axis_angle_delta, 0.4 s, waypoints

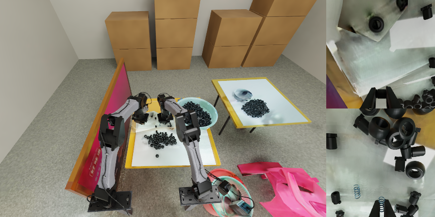R 455 -76 32, 9 5 -99, 15 -99 -4, 7. L 448 80 56, 9 -7 -99, -30 -95 4, 15. Camera -130 -35 831, 67 -4 -74, -6 -100 0

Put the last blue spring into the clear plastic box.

right position: 0.4 -0.2 -0.2; rotation: -0.77 -0.52 0.37 2.6; gripper: 0.2
left position: 1.3 0.1 -2.5; rotation: 0.50 -0.54 0.67 2.8; gripper: 1.1
